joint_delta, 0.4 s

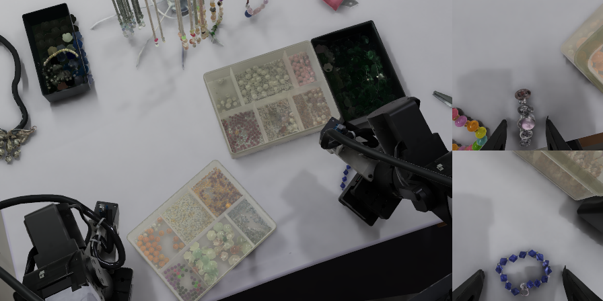R joints 0 74 31 -31 -8 -23, 239 -207 18, 30 14 -94, 40 -92 -1, 79. L joints -6 99 58 -47 2 32, 291 197 17, 3 -3 -100, -61 -79 1, 39. Camera 163 70 1007, 21 -12 -97, -51 -86 0

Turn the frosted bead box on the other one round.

R546455597335519578499 L488465576408506385501
